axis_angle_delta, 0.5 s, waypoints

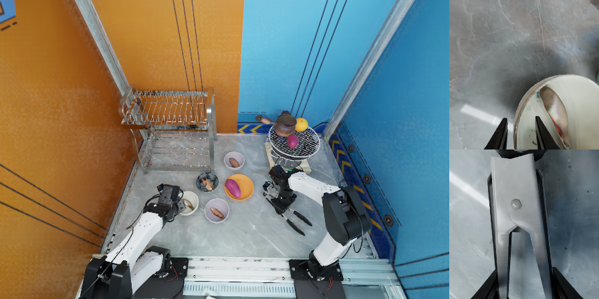R 244 -210 34, -10 -9 -99, 68 -73 0, 50. L 235 286 59, 46 6 -88, 49 -85 20, 29. Camera -115 45 912, 63 2 -77, 2 -100 -1

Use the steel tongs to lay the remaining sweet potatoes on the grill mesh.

right position: -1.3 13.5 10.9; rotation: 0.71 -0.70 0.10 34.7; gripper: 4.8
left position: -1.4 6.1 8.9; rotation: 0.73 -0.37 -0.58 13.4; gripper: 3.4
